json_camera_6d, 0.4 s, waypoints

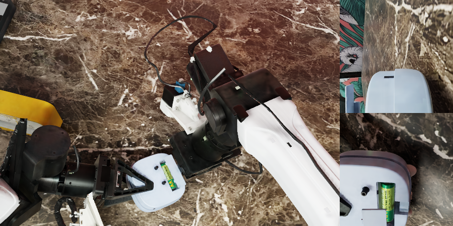R 23 88 678, -39 46 79, 81 -24 54, 1. L -49 132 703, 94 18 29, -34 42 84, 38. Camera 754, 0 -31 -95
{"right": {"position": [0.023, 0.088, 0.678], "rotation": [-0.440, -0.853, 0.281, 0.807, -0.238, 0.541], "gripper": 0.001}, "left": {"position": [-0.049, 0.132, 0.703], "rotation": [-0.033, 0.889, -0.457, -0.337, 0.421, 0.842], "gripper": 0.038}}

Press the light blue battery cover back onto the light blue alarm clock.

{"right": {"position": [0.020, 0.093, 0.687], "rotation": [-0.440, -0.854, 0.276, 0.800, -0.234, 0.553], "gripper": 0.000}, "left": {"position": [-0.051, 0.134, 0.709], "rotation": [-0.019, 0.878, -0.478, -0.360, 0.440, 0.823], "gripper": 0.022}}
